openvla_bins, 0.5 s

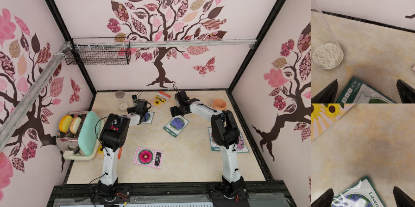R 163 61 1039, -12 22 97, 96 -21 17, 93. L -143 31 1069, -28 -26 93, 94 -28 20, 93. Camera 888, -1 -64 -77

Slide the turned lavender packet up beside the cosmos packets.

128 128 128 128 128 128 255 127 128 128 127 127 128 255
